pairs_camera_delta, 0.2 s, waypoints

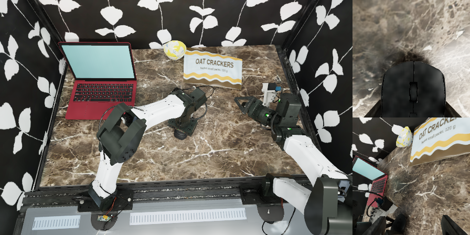R 252 -58 827, -59 -46 67, 63 26 73, 65. L 27 51 915, 2 41 91, 89 40 -20, 61. Camera 858, 0 -46 -89

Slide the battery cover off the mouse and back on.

R: position x=-15 y=+4 z=-16 rotation rx=-2.9 ry=-8.0 rz=+1.3 grip=-1 | L: position x=+3 y=-22 z=-40 rotation rx=-0.1 ry=+6.0 rz=-4.8 grip=-10
